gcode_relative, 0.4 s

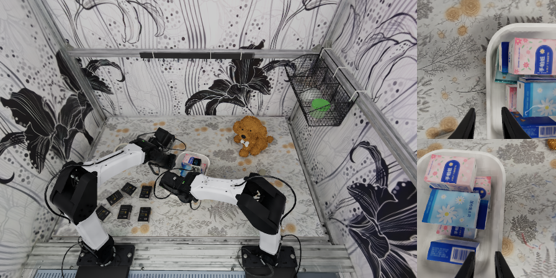R 258 -26 98, 61 -12 -78, -20 -98 -2, 25. L 351 96 106, 34 -19 -92, -30 -95 9, 32. Camera -142 -84 888, 63 1 -77, 1 -100 0

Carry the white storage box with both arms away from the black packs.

T1 G91 G1 X0.3 Y-4.8 Z-11.4 A0.3 B-0.2 C-0.7 S24.8
T2 G91 G1 X2.8 Y-4.5 Z-6.6 A-0.2 B0.2 C-0.3 S31.9
